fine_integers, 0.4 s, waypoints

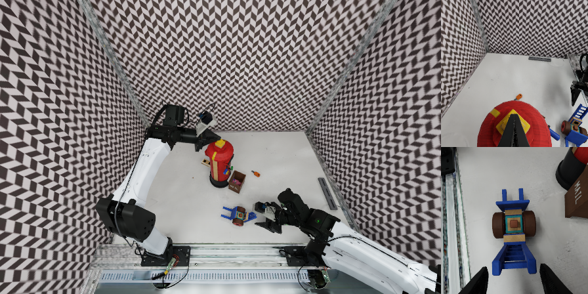R 132 -92 96, 18 68 -71, 97 -25 0, 57. L 363 82 350, 17 -92 -35, -98 -18 -2, 0. Camera -44 66 797, 63 1 -78, 0 -100 -1
13187,-9227,9558,-20104,-15552,-8289,5658,36320,8221,34968,16127,-13682,11412,0

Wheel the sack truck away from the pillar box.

14155,-6797,7227,-20007,-15425,-8409,5756,36325,8218,34975,16102,-13692,11410,0
